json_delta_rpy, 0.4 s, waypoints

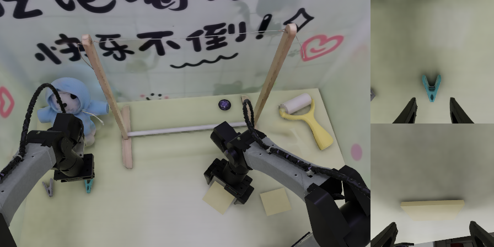R 198 -133 32, -26 22 -94, -67 -74 1, 93. L 268 274 51, -3 0 -100, 5 -100 0, 44. Camera 32 -18 852, 43 -2 -90, -7 -100 -1

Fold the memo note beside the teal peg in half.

{"right": {"position": {"x": 0.1, "y": 0.0, "z": -0.2}, "rotation": {"roll": 0.0, "pitch": 0.1, "yaw": 0.0}}, "left": {"position": {"x": 9.9, "y": 3.0, "z": -36.0}, "rotation": {"roll": 0.0, "pitch": -1.1, "yaw": 0.6}, "grip": 0.48}}
